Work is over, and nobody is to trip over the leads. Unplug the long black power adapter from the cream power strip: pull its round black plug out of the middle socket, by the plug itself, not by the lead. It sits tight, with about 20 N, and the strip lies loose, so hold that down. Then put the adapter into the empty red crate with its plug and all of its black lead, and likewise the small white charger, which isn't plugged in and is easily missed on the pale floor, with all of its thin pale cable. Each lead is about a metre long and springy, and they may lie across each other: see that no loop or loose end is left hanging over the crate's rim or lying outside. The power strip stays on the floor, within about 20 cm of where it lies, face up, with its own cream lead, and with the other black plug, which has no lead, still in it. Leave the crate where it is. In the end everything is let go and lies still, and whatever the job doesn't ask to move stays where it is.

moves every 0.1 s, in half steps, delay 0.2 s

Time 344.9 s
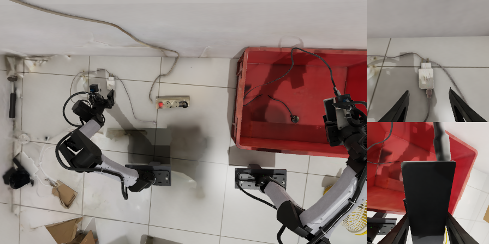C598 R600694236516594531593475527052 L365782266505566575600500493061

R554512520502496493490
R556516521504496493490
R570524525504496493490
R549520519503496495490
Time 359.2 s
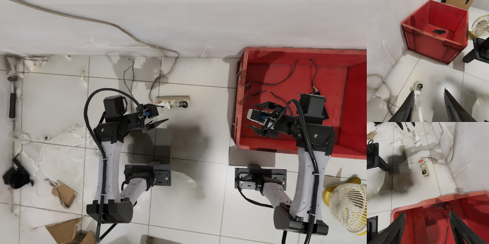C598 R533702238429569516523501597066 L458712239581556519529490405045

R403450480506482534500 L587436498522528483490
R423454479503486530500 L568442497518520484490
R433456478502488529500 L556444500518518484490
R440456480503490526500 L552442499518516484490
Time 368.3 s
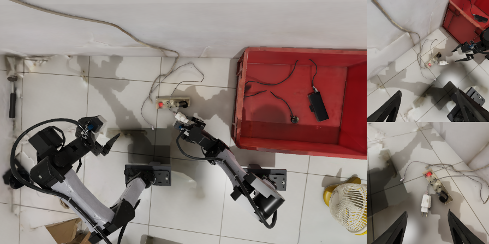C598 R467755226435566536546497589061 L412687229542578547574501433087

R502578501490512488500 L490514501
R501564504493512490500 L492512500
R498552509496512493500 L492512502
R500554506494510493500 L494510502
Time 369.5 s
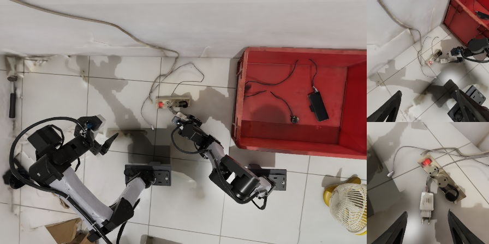C598 R464775228443573537554499584061 L411689229540580545574500433087

R511528501496506495500
R511522501498506494500
R509522502498504494500
R508522500498504494500
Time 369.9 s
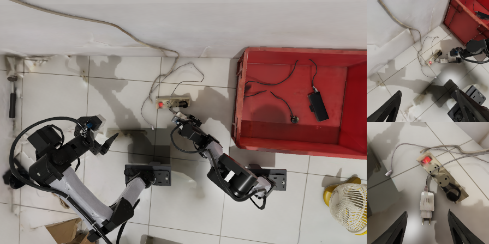C598 R463777228444574537554499584061 L411689229540580545574500433087

R510522499496504495500
R510518497497504497500
R506510498
R504506499
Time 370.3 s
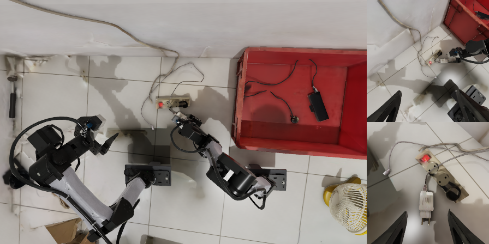C598 R464778228445575538555499583061 L411689229540580545574500433087

R504504499
hold
hold
hold
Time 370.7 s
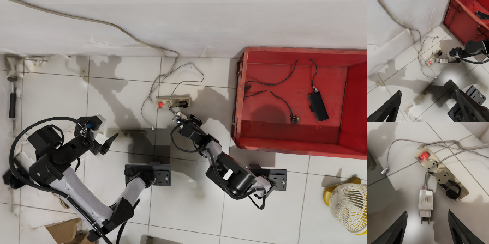C598 R464779228446575538556499583061 L411689229540580545574500433087

hold
R496526501499502498500
R488548503499504498500
R483564505497506497500
R477556507498506499500
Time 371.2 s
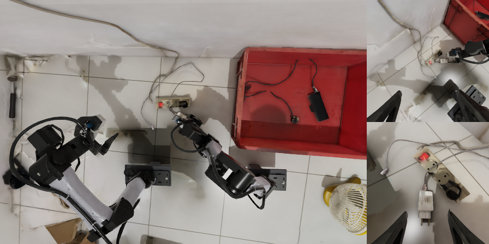C598 R464781228446575538557499582061 L411689229540580545574500433087

R478532511
R481522512
R484520511
R486518508502502501500
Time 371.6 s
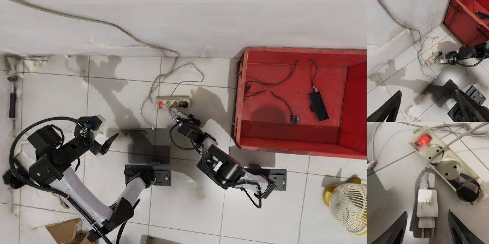C598 R462791228449577538558499581061 L411689229540580545574500433087

R491516505
R491512505
R490510507
R492512507501502502494
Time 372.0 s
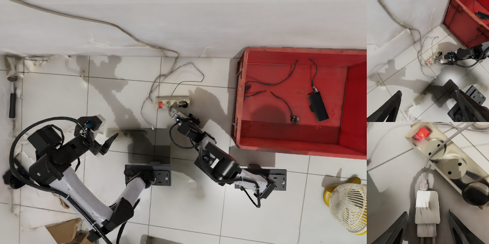C598 R462795229449577539559499581061 L411689229540580545574500433087

R491512505501502502494
R491512505
R491508505
R491502505
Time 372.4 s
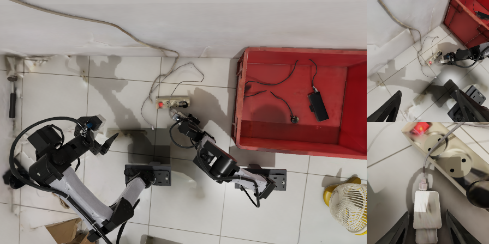C598 R461798229449577539560499580056 L411689229540580545574500433087

R491498505
R493498504
R493498504
R493498504
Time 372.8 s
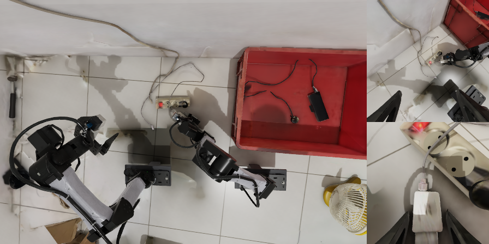C598 R461799229449577539560499580056 L411689229540580545574500433087

R494498502
R496498501502500501460
R498498501502500499460
R500500500500500500460
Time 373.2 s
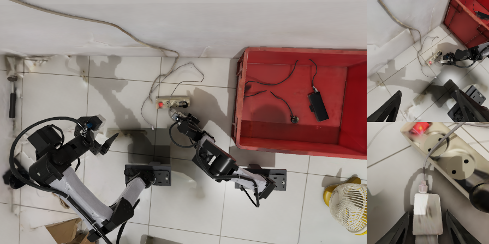C598 R460799229449576539560499580048 L411689229541580545574500433087

R500500500500500500460
R500498500500498500460
hold
hold
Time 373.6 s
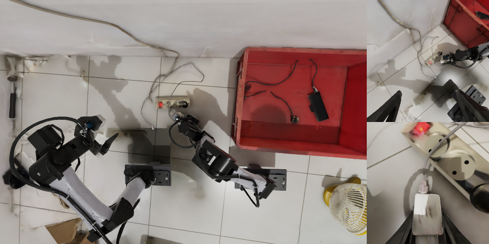C598 R460799229448576540560499580040 L411689229541580545574500433087

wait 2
R502452501501502502490
R505406503501506502490
R506360505504508505490
R492324517510512512490
R492322517510514514490
R503334510509514510490
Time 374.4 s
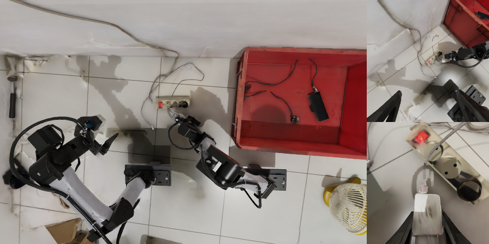C598 R462788229451578539561499579040 L411689229541580545574500433087

R512344505507514508490
R516346504509514508490
R519342509510516512490
R520336513512516513490
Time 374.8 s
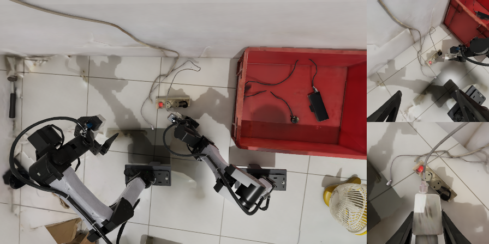C598 R462763230452576543565498576040 L411689229541580545574500433087

R523330520515516514490
R526326526518518518490
R537328527520520517490
R548332528520520517490
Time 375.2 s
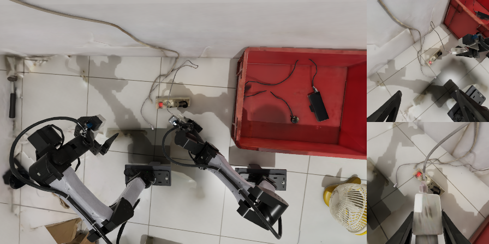C598 R467743229454575547569497572040 L411689229541580545574500433087

R560336533519522515490
R568338534520524517490
R574340533522524517490
R580344531522524517490
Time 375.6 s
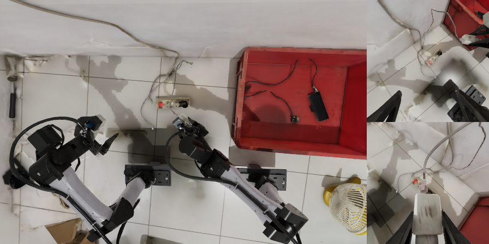C598 R474721231455570555574496567040 L411689229541580545574500433087

R586348529522524517490
R589350528523524514490
R593354525523522514490
R595354525523522514490
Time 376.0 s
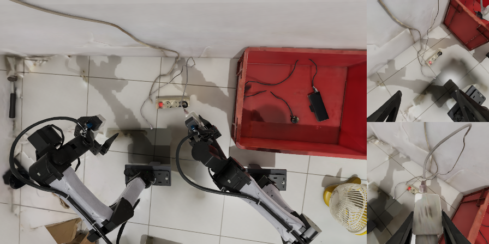C598 R486700234457564564581496558040 L411689229541580545574500433087

R598356521524520512490
R597358518524520510490
R598360513524518510490
R597362511524518510490
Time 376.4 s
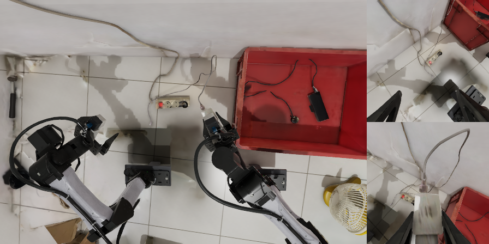C598 R500681239462556574588496548040 L411689229541580545574500433087

R598368507524518510490
R599370503523520508490
R603376497523522506490
R607378496523524506490
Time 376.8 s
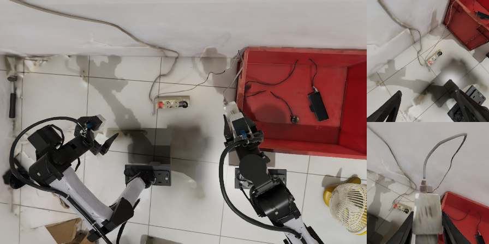C598 R516662242471547583593495536040 L411689229541580545574500433087

R610390497522526504490
R610398497521528502490
R612410497519530501490
R615416496518532499490
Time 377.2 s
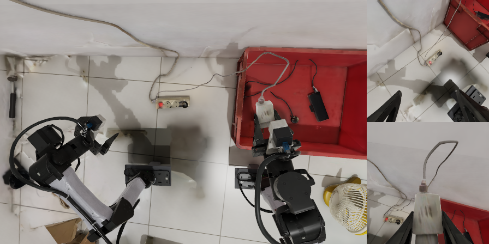C598 R534643243484537591598495520040 L411689229541580545574500433087

R604428493518530497490
R589442491516526497490
R578452490513524496490
R554466491510516497490
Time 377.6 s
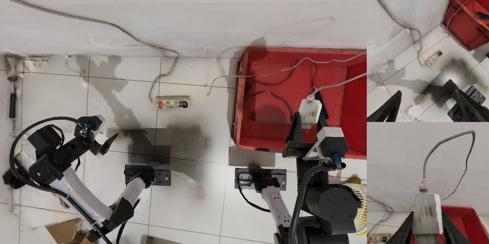C598 R553630244503528596600494499040 L411689229541580545574500433087

R555466488510518497490
R567462487512522497490
R579458485513526496490
R581458485513528496490
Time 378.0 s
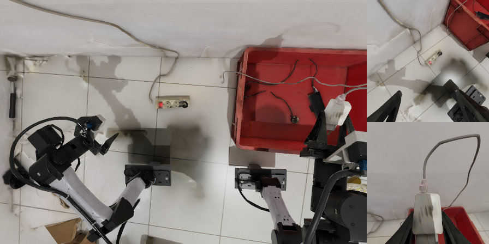C598 R564626244515524596599493486040 L411689229541580545574500433087

R583458484515530494490
R577460484515528494490
R578464481513530494490
R584464480513534494490
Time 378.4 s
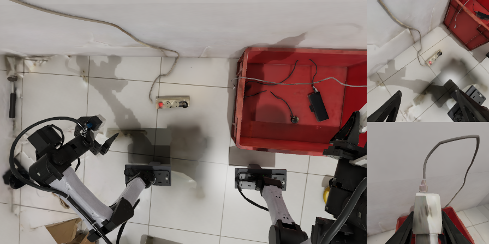C598 R577621243531518593595493470040 L411689229541580545574500433087

R581464478513534494490
R585464477512534492490
R588462474512536492490
R582464474512534492490
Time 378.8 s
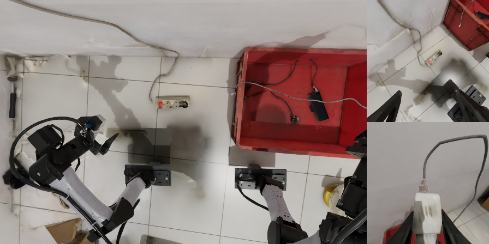C598 R590617243545513588589494455040 L411689229541580545574500433087

R582466474513536494490
R582466474513536494490
R580466473513536494490
R555474476509526495490
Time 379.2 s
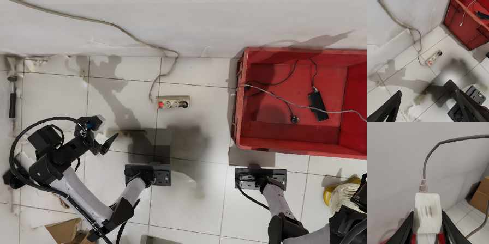C598 R603614242560507580580494441040 L411689229541580545574500433087

R547476474509522495490
R542472473509522495490
R540472474509522495490
R537476477510518497490
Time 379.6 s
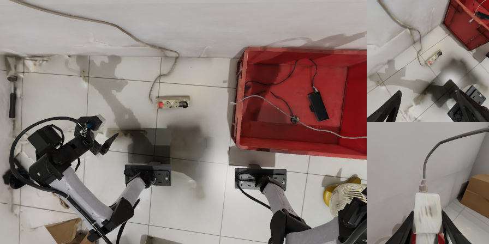C598 R612612241569504572572495431040 L411689229541580545574500433087

R533478478508516498490
R529478479508514498490
R523478479508514498490
R523482479508514498490
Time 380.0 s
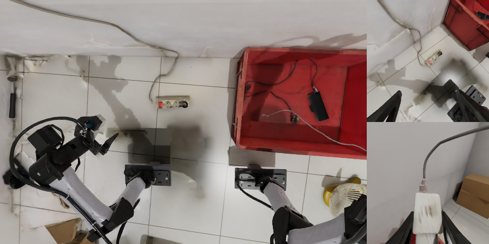C598 R617610240574502567567495426040 L411689229541580545574500433087

R523480479508514498490
R521480479508512498490
R515482479508510498490
R509484481508508498490
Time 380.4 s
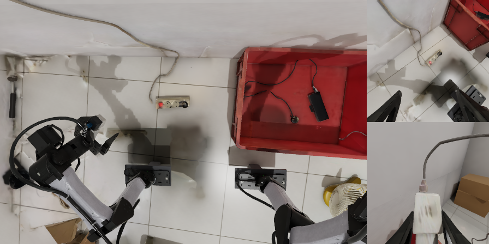C598 R620609240577501564564496423040 L411689229541580545574500433087

R507486481506506498490
R507488481506506498490
R505490482504506499490
R504490484
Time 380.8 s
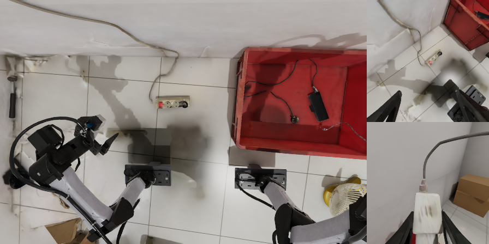C598 R621609240578500563563496422040 L411689229541580545574500433087

R500492487
R499492490
R496492493
R496494493
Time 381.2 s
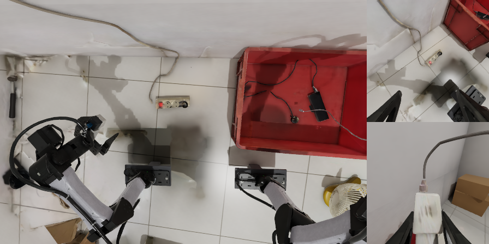C598 R622608239579499561561497421040 L411689229541580545574500433087

R496496495
R497498497
R497498497
R497498497
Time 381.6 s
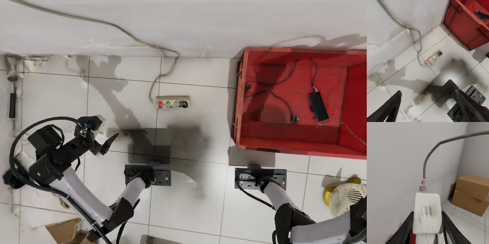C598 R622608238579499561561497421040 L411689229541580545574500433087

R497498497
R497498497
hold
hold
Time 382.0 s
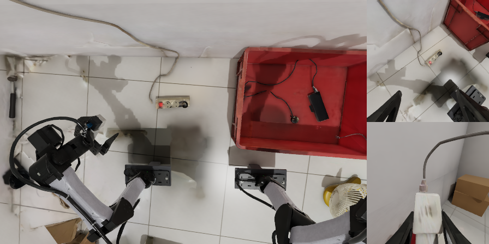C598 R622607238579498561561497421040 L411689229541580545574500433087

hold
hold
hold
hold
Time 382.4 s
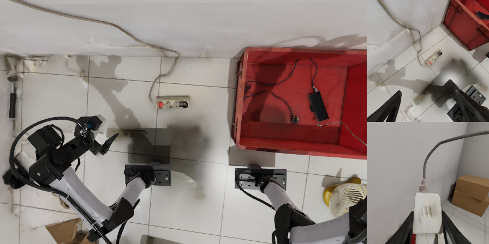C598 R622607237579498561561497421040 L411689229541580545574500433087

hold
hold
hold
hold
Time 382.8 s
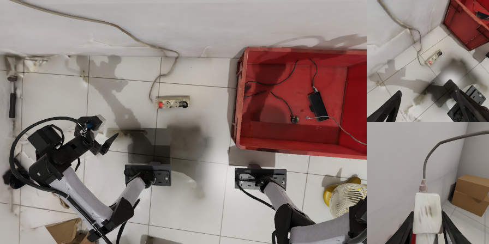C598 R622607237579498561561497421040 L411689229541580545574500433087

hold
hold
hold
hold
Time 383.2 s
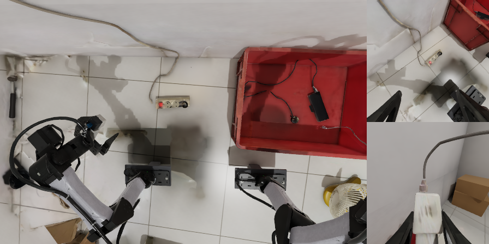C598 R622607237579498561561497421040 L411689229541580545574500433087

hold
hold
hold
hold
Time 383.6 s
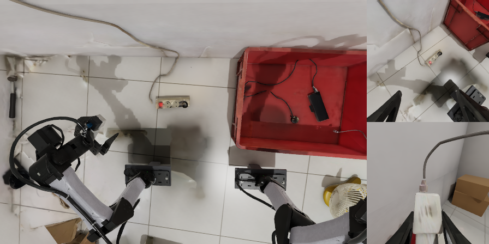C598 R622607237579498561561497421040 L411689229541580545574500433087

hold
hold
hold
hold
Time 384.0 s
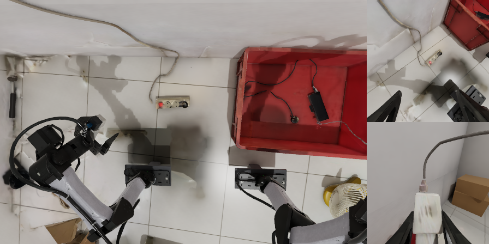C598 R622607237579498561561497421040 L411689229541580545574500433087

hold
hold
hold
hold
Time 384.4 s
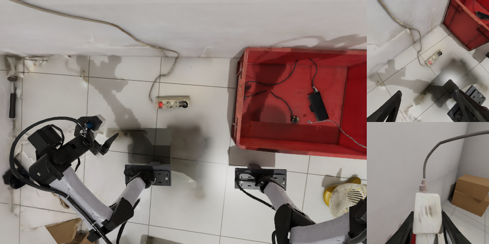C598 R622607237579498561561497421040 L411689229541580545574500433087

hold
hold
hold
hold
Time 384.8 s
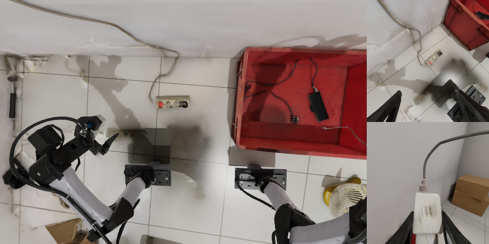C598 R622607237579498561561497421040 L411689229541580545574500433087

hold
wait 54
R474512512499494502490
R448522523495490506490
R429532529492488507490
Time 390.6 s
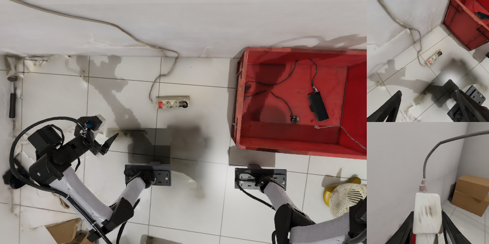C598 R622607238579498561561497421040 L411689229541580545574500433087

R447520511495494506490
R449516502497496505490
R443520504498496507490
R429528512494492508490
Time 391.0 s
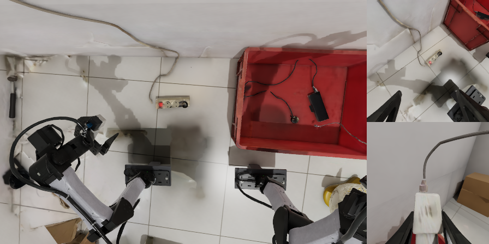C598 R612612244574504567568495426040 L411689229541580545574500433087

R451520504495498506490
R454520505497500505490
R446524509496498507490
R434532515494494508490
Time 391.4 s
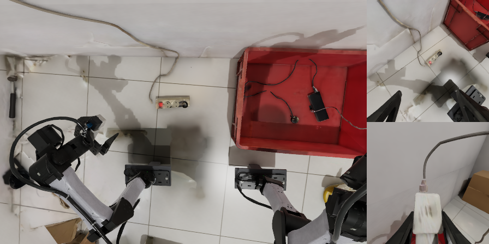C598 R601616248569509572573494431040 L411689229541580545574500433087

R456520507498498507490
R457524508496500507490
R450528513494498508490
R435534521494494508490
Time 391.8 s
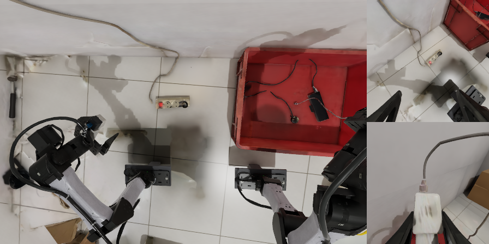C598 R591620252564514576577494436040 L411689229541580545574500433087

R458524519496498507490
R461536522494500508490
R455544526492500509490
R442550529493496510490
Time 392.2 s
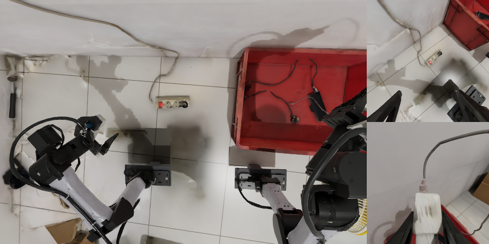C598 R581624254559519579581495441040 L411689229541580545574500433087

R461542522492500509490
R466554525490502509490
R464562527490502509490
R455572530489502512490
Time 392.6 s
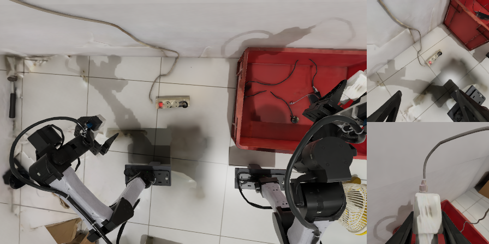C598 R572630258554525580583496445040 L411689229541580545574500433087

R469558522490502509490
R475564522490504509490
R478574519489506512490
R473586522487506512490
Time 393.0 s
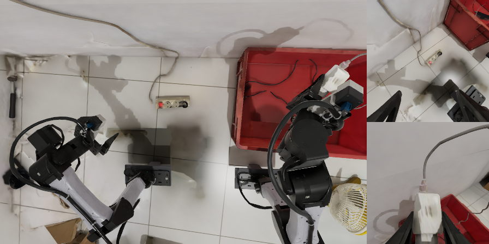C598 R566639262551532580585497447040 L411689229541580545574500433087

R480566518490506509490
R488572516490508509490
R494580514488508510490
R494594514487510512490
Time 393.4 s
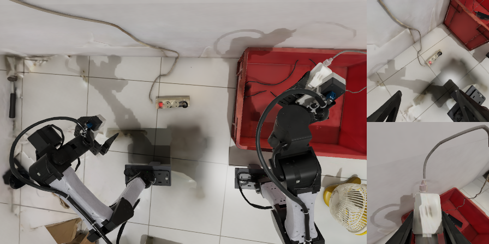C598 R562649265550540577584498446040 L411689229541580545574500433087

R495568512493508510490
R500570513493508510490
R504578513493508510490
R508594512489510512490
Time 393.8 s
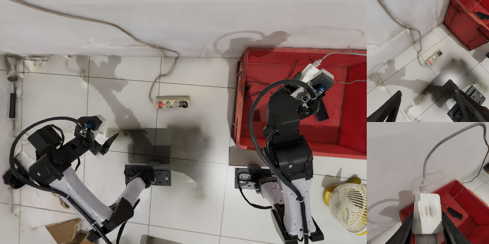C598 R561661267551547572582498443040 L411689229541580545574500433087

R507570508491508511490
R515568508493512510490
R519578509493514510490
R523598508489514512490
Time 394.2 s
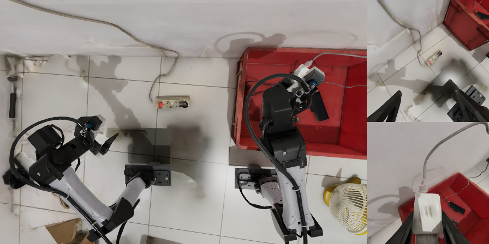C598 R561672268550553568581499442040 L411689229541580545574500433087

R519576507490512509490
R518576505490512509490
R519580507490512509490
R524598505488514510490
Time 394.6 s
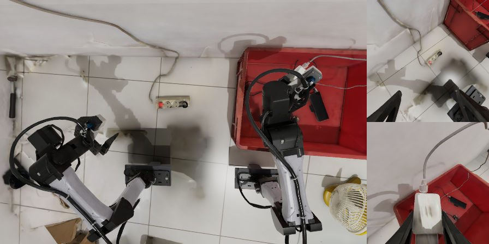C598 R563684269550559563578500438040 L411689229541580545574500433087

R520580505490512507490
R517580501490510507490
R518580503492510509490
R523596502490512507490
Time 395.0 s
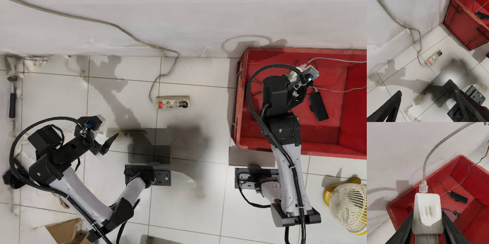C598 R565696270551564557575499434040 L411689229541580545574500433087

R521580500491510505490
R518582497491510505490
R518582499492510507490
R522598498490512507490
